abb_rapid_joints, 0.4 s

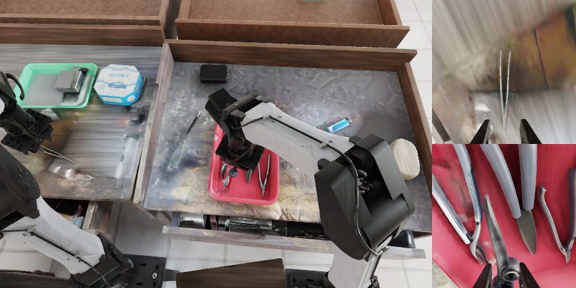R joints 39 112 82 -60 0 61, 281 -18 41, 0 1 -100, -36 -93 -1, 28. L joints 39 108 83 -57 -6 -34, 289 505 74, 5 17 -98, 96 -30 0, 31. Camera 10 0 704, 44 6 -90, 8 -100 -3
T_ROB_R: MoveAbsJ [39.1,112.4,82.4,-59.5,-0.3,60.6], vmax, fine, tool0;
T_ROB_R: g_MoveTo 27.8;
T_ROB_L: MoveAbsJ [39.0,107.7,82.8,-56.6,-5.6,-33.6], vmax, fine, tool0;
T_ROB_L: g_MoveTo 30.6;

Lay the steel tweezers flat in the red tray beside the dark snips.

T_ROB_R: MoveAbsJ [39.4,114.2,80.6,-56.0,-0.3,60.8], vmax, fine, tool0;
T_ROB_R: g_MoveTo 15.6;
T_ROB_L: MoveAbsJ [39.3,110.5,76.4,-47.9,-5.4,-33.2], vmax, fine, tool0;
T_ROB_L: g_MoveTo 30.3;
